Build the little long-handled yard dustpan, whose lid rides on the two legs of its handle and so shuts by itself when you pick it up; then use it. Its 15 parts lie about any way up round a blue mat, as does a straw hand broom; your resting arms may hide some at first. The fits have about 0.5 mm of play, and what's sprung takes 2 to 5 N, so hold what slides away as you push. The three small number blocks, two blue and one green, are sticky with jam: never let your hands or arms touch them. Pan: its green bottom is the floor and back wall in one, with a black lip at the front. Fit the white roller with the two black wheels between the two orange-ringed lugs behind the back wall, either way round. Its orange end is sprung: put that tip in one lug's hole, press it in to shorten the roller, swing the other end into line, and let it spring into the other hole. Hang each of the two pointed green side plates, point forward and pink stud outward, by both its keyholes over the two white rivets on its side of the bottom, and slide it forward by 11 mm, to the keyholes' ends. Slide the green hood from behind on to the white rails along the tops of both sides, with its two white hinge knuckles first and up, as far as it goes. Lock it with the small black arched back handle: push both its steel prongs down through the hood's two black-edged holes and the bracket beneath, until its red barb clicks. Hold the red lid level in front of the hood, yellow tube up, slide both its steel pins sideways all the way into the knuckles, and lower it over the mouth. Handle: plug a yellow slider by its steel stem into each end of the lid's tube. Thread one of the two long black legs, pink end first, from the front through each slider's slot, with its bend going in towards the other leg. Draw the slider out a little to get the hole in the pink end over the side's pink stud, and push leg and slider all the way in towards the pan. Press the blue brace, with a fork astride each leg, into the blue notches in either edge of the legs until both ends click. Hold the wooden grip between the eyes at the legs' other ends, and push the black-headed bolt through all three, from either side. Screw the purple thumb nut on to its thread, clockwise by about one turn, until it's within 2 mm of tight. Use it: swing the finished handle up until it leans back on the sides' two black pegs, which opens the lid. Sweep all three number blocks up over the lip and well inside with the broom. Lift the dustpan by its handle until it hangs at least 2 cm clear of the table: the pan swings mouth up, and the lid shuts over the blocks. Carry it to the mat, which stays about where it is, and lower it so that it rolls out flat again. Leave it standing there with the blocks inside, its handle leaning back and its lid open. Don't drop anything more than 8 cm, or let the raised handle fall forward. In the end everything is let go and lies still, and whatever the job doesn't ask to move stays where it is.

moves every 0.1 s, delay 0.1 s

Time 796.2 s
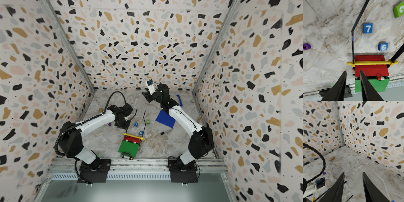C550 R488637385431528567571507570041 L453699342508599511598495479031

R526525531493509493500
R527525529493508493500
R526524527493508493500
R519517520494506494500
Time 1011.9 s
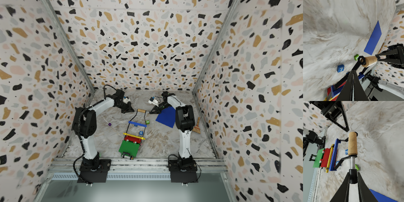C550 R502689372421558482519552583018 L471698379566573514572432515004

L498502500
hold
hold
hold
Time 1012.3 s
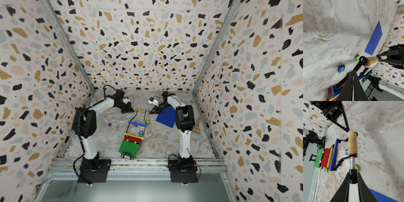C550 R502689372421558482519552583018 L470698379566574514572433515004

hold
L502504500
R501501500500501499490 L504507500500499500500
L505509500
L506507501500499499500
R501503500500502498490 L508504501
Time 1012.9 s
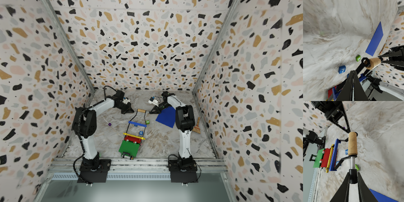C550 R502689372421558482520552583018 L470700379565574515572433516004

R501504499499503498490 L509502500
R502504499500502498490 L511502498
R502504501 L513502496
R502504501 L512502496
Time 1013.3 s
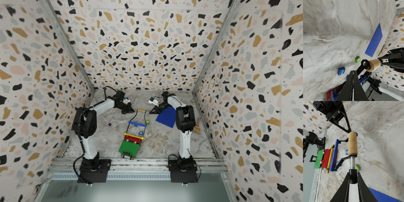C550 R502688372421558483521552582018 L471700380566573516571432517004

R502505501 L509502497
R502505500 L506501498
R501505500 L505502498
R501505500 L505502498
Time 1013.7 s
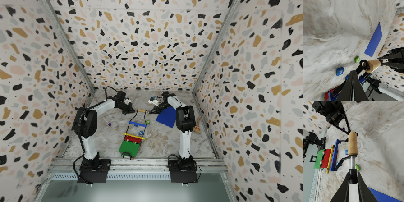C550 R502688372421558483521553582018 L473700379566573516571432517004

R502505500 L505502498
R502505500 L505502498
R502505500 L505502498
R502505500 L505502498
R502505500 L504501498
R502505500 L503501499
R502504500
R502504500
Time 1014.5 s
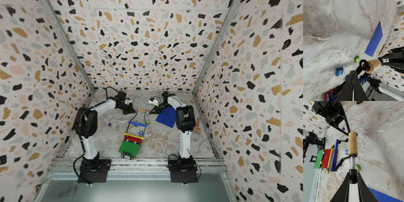C550 R502689372421558483521553582018 L474701379566574515572432517004

R502504500
R501502500
R500501500500500500490
hold
R501502501
R500502501500500499490
R500502501
R500503501
R501503502
R501503502500501498490
R501503501
R501504501
R502504501
R502504501
R502504501
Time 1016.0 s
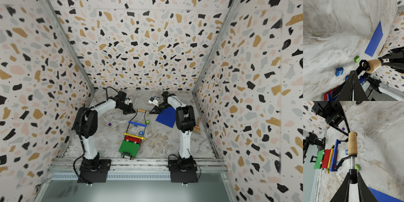C550 R502689372421558483522553582018 L474701379566574515572432517004

R502505501
R501505501
R501505501
R501504501
R502504501
R502505501
R502505501
R501504501
R501505501
R501505501
R502504501
R502504501
R502505501
R501505501
R501504501
R500503501
R500502501500500500490
R500503501
R500504501
R500505501
R500506501
R500506501
R500506501
R500506501
R500506501
R500505501
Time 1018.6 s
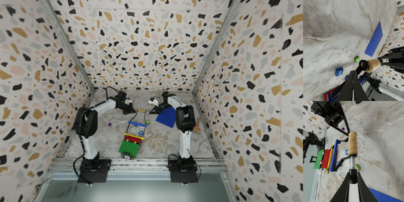C550 R502689372421558484522553582018 L474701379566574515572432517004

R500505500
R500504500
R500504500
R500503500
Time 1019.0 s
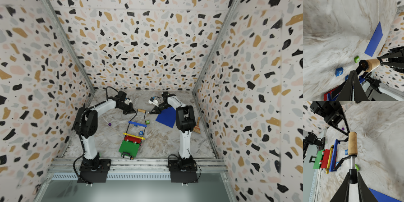C550 R502689372421558484522553582018 L474701379566574515572432517004

R500504500
R500503500
R500503500
R500503500
R500504500
R500503500
R500503500
R500504500
R500504501
R500505501
R500505501
R500505501
R500505501
R500505501
R500505501
R499505501
R499504501
R498503501
R498502501
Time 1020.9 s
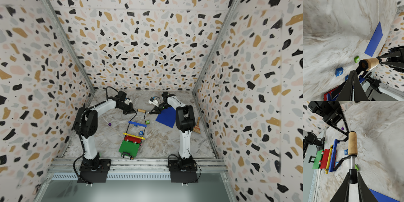C550 R502690372420558484522553582018 L474701379566574515572432517004

R497501501
R496501501
R496501501
R496501501
R497501501
R497501501
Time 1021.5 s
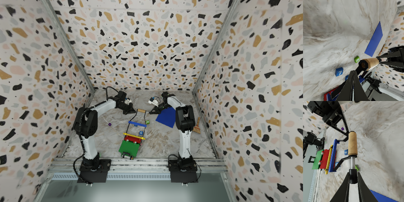C550 R502690372420558484522553582018 L474701379566574515572432517004

R498500501
hold
hold
hold
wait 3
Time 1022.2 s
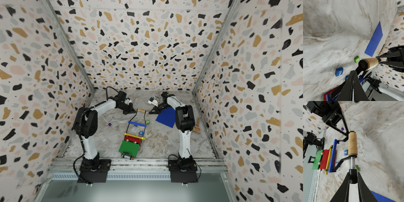C550 R501690372421558484522553582018 L474701379566574515572432517004

hold
hold
hold
R500499500
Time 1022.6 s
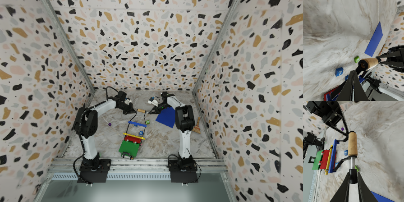C550 R501690372421558483522553582018 L474701379566574515572432517004

hold
R499498499
R499498499
R498498499502500500490
R497498500503500499490
R496498500507500499490
R497498500511500498490
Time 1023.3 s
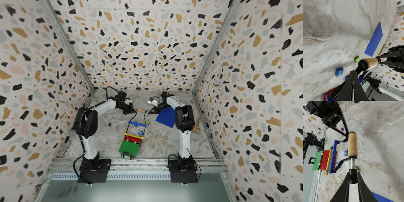C550 R500690373420558484522553582018 L474701379566574515572432517004

R499497499515500496490
R499496499519501494490
R499496500523501493490
R499497501525501492490
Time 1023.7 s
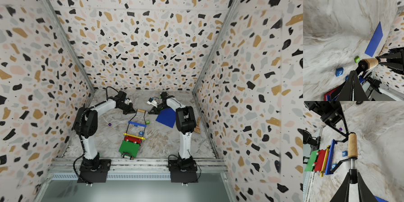C550 R500691372422561491524543587018 L474701379566574516572432517004

R499497501525501492490
R498497501526501493490
R498497501525501493490
R497496502524501494490
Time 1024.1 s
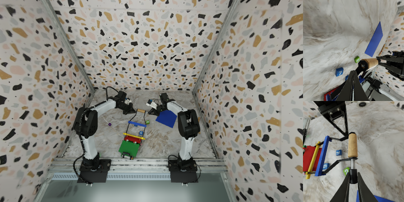C550 R500693372426567506526520594018 L474701379566574516572432517004

R497496502521500494490
R496496502519500495490
R496496502516500496490
R496496502514500497490
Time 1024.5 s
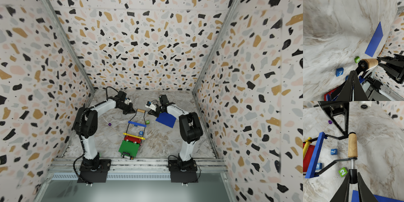C550 R499694372429569517528505596018 L473701379566574516572433517004

R497496501509500498490 L501499499
R497496501505500499490 L502499499
R499496500500500500490 L501499499
R499496500496500501490
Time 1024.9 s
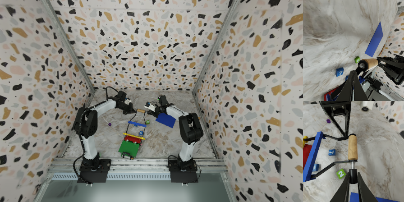C550 R498694373430568521527498596018 L473701379566574516572433517004

R498496500490500502490
R497497500486499504490
R497497499482499506490
R498497497479499506490
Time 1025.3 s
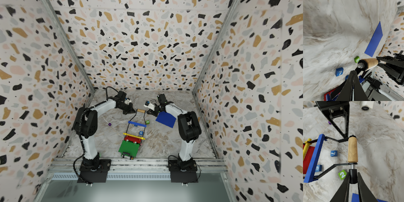C550 R496693373429569514526507596018 L474701379566574515572432517004

R500497496477500507490
R500497496477500507490
R499497495478500507490
R499497495479500506490
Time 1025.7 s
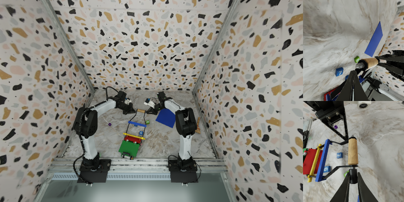C550 R495692373426567500525527593018 L474701379566574515572432517004

R500497495481500506490
R501497495483500505490
R500497496487500504490
R500497496490501503490
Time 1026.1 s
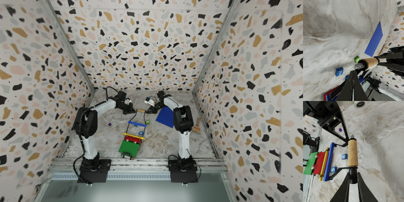C550 R495691374422562487523546586018 L474701379566574515572432517004

R501497496493501503490
R501497496496500502490
R501497497497500502490
R501497498497500502490
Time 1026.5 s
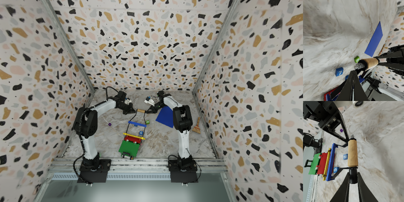C550 R495690374422561485523551583018 L474701379566574515572432517004

R501497498498500502490
R501498498498500502490
R501498497498500502490
R501498497498500502490
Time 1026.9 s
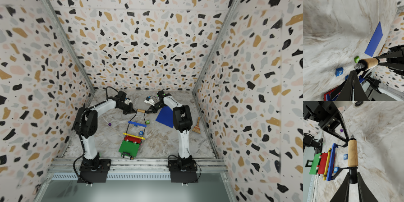C550 R495690374422560484523551583018 L474701379566574515572432517004

R501498497498500502490
R501498497498500502490
R501498497498500502490
R501498497
R500498498
R500499498
R500499498
R500499498
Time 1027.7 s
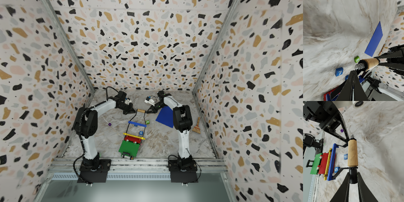C550 R495690374422560484523552582018 L474701379566574515572432517004

R500499498
hold
hold
R500499498
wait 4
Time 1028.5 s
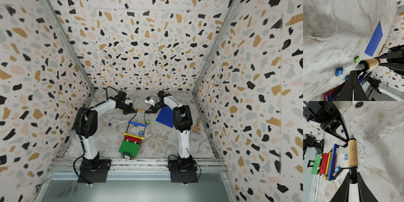C550 R495690374421559483522553582018 L474701379566574515572432517004

hold
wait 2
L494500501
L488500503
L484494501
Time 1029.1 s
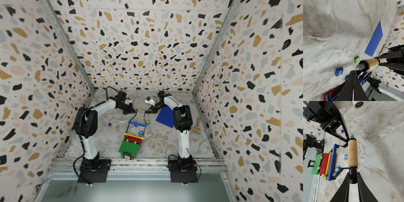C550 R495690374421559483522553582018 L474701379566574515572432517004

L482489500
L481483499
L483476498
L496472492503502502540
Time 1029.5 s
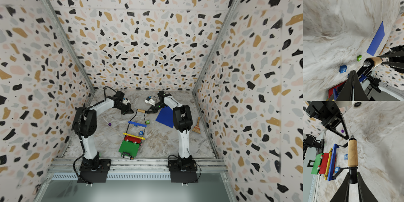C550 R495690374421559483522553582018 L469701378565575513572434519004

L508472485504503504540
L518474476504504507540
L524477470503504509522
L522479470503502510512
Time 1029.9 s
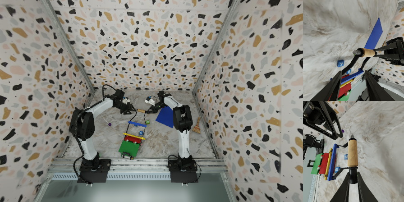C550 R495690374421559483522553582018 L472694373564576512575435514057

L516481471503500511500
L512481471504499512500
L511481470504499512500
L510482467504498512500
